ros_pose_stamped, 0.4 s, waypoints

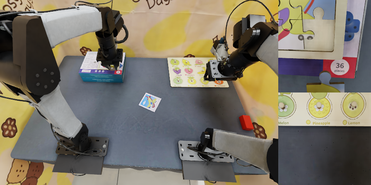R 252 -267 158, 33 2 -94, 6 -100 0, 46. L 326 148 123, 11 4 -99, 3 -100 -4, 28. Camera -88 3 558, 54 4 -84, 5 -100 -1
right_pose: {position: {x: 0.2516, y: -0.2670, z: 0.1580}, orientation: {x: -0.985, y: -0.029, z: -0.169, w: 0.004}}
right_gripper: {position: 0.0463}
left_pose: {position: {x: 0.3258, y: 0.1483, z: 0.1235}, orientation: {x: -0.998, y: -0.015, z: -0.056, w: 0.019}}
left_gripper: {position: 0.0277}

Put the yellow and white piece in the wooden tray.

right_pose: {position: {x: 0.2517, y: -0.2668, z: 0.1579}, orientation: {x: -0.985, y: -0.029, z: -0.169, w: 0.004}}
right_gripper: {position: 0.0464}
left_pose: {position: {x: 0.3680, y: 0.1408, z: 0.1317}, orientation: {x: -0.998, y: 0.012, z: -0.067, w: 0.004}}
left_gripper: {position: 0.0170}
